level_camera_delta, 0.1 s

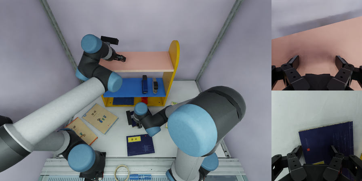R 4 875 420, -7 98 20, -22 -21 95, 62. L -121 466 651, 23 73 65, 94 0 -33, 78. Camera 898, -1 77 64, 100 1 0

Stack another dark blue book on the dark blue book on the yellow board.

R487499511500511500501 L500510498498500501501
